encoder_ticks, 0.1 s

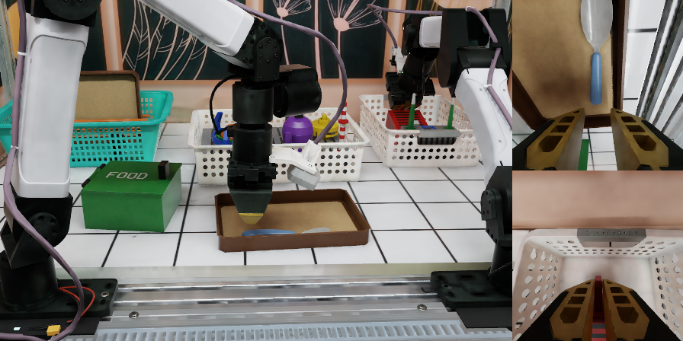R joints -3 152 143 -43 -3 -3, 654 -343 72, 62 0 -79, 0 -100 0, 9. L joints -61 104 70 -57 0 32, 154 28 48, -1 1 -100, -100 5 1, 29. Camera -572 51 403, 93 -4 -37, -4 -100 0
2015,3778,3675,1564,2017,2010,9,1355,3226,2846,1399,2048,2407,29

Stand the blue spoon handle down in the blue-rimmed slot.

2015,3783,3650,1589,2019,2010,0,1355,3251,2821,1458,2050,2417,30
